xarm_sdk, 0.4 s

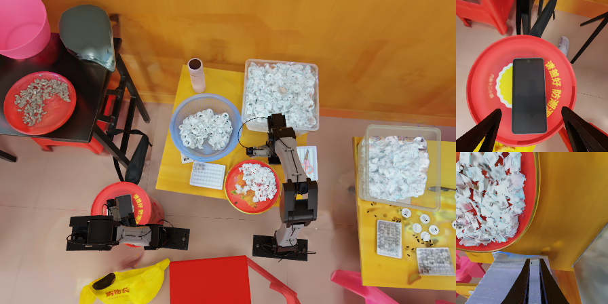R 342 -190 66, 2 -11 -99, 100 7 1, 16. L 67 427 -87, 50 13 -85, 28 -96 2, 91. Camera -16 -22 1238, 30 2 -96, 9 -100 1
right.set_servo_cartesian([342.0, -189.6, 65.6, 179.5, 6.2, 93.7])
right.set_gripper_position(145)
left.set_servo_cartesian([66.5, 426.7, -87.3, 178.9, -31.3, 16.6])
left.set_gripper_position(840)

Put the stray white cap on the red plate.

right.set_servo_cartesian([346.5, -187.4, 76.3, 177.4, 6.2, 93.5])
right.set_gripper_position(3)
left.set_servo_cartesian([66.5, 426.7, -87.4, 178.9, -31.3, 16.6])
left.set_gripper_position(850)
